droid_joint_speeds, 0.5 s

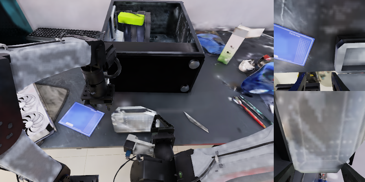R joints 87 72 13 -6 75 -25, 170 -69 85, 97 7 -24, 24 0 97, 79. L joints -23 93 68 -69 2 -21, 243 121 94, -8 -1 -100, -3 -100 1, 44. Camera -67 10 564, 63 -3 -77, -3 -100 1

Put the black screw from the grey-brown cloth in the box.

[0.00, 0.00, 0.00, 0.00, 0.00, 0.00, 0.24, 0.42, -0.16, -0.17, 0.02, -0.02, 0.45, 0.51]
